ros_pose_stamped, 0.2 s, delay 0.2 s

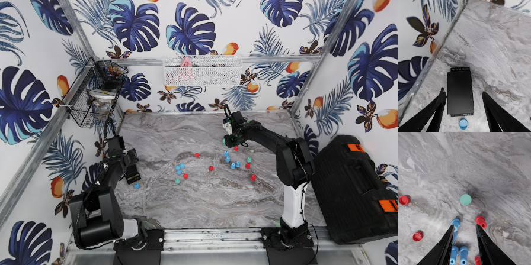R 445 -118 83, 37 16 -92, 40 -92 -1, 39. L 339 407 115, 56 24 -79, 40 -92 0, 66. Camera -130 45 881, 63 0 -77, -1 -100 -2
right_pose: {position: {x: 0.4447, y: -0.1178, z: 0.0833}, orientation: {x: -0.959, y: -0.197, z: -0.200, w: 0.045}}
right_gripper: {position: 0.0394}
left_pose: {position: {x: 0.3390, y: 0.4072, z: 0.1148}, orientation: {x: -0.926, y: -0.192, z: -0.318, w: 0.064}}
left_gripper: {position: 0.0665}

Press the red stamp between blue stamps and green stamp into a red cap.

right_pose: {position: {x: 0.4553, y: -0.1568, z: 0.0844}, orientation: {x: -0.963, y: -0.151, z: -0.222, w: 0.037}}
right_gripper: {position: 0.0396}
left_pose: {position: {x: 0.3390, y: 0.4071, z: 0.1188}, orientation: {x: -0.924, y: -0.199, z: -0.321, w: 0.067}}
left_gripper: {position: 0.0661}
